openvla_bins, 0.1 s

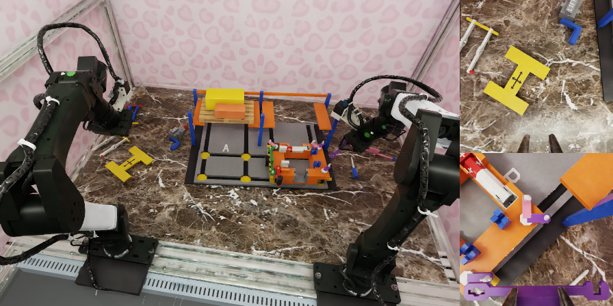R 353 -28 864, -31 31 90, 73 -52 44, 31. L -295 -56 779, 6 30 95, 99 12 -10, 16. Camera 746, 0 -67 -74

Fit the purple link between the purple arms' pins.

128 130 129 128 128 128 0 128 128 128 128 128 128 41
